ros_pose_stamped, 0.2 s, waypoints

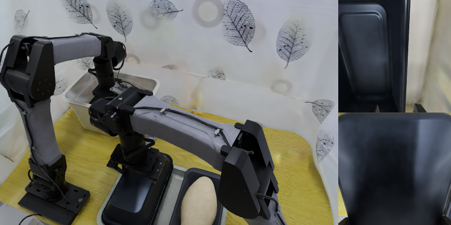R 85 78 148, -1 -1 -100, 4 -100 1, 87. L 329 318 115, -3 1 -100, -100 -7 3, 35. Camera -179 -108 692, 66 25 -70, 35 -94 0
right_pose: {position: {x: 0.0848, y: 0.0776, z: 0.1482}, orientation: {x: 1.000, y: 0.022, z: -0.004, w: 0.004}}
right_gripper: {position: 0.0874}
left_pose: {position: {x: 0.3287, y: 0.3185, z: 0.1146}, orientation: {x: 0.730, y: -0.683, z: -0.016, w: 0.008}}
left_gripper: {position: 0.0353}

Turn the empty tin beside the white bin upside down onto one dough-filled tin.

right_pose: {position: {x: 0.0850, y: 0.0754, z: 0.1492}, orientation: {x: 1.000, y: 0.023, z: -0.002, w: 0.007}}
right_gripper: {position: 0.0768}
left_pose: {position: {x: 0.3258, y: 0.3169, z: 0.1147}, orientation: {x: 0.730, y: -0.683, z: -0.017, w: 0.014}}
left_gripper: {position: 0.0364}
